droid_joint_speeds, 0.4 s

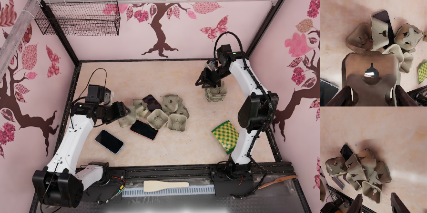R joints 5 114 107 -73 -31 15, 410 -187 176, 11 52 -85, -11 -84 -53, 38. L joints -7 66 57 -55 23 -26, 255 204 178, 35 -44 -83, 12 -86 50, 62. Camera -126 47 917, 49 -2 -87, -4 -100 0

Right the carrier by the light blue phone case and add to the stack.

[0.19, -0.12, -0.29, 0.42, -0.38, 0.44, 0.70, 0.05, 0.14, 0.02, 0.31, 0.35, -0.33, 0.38]
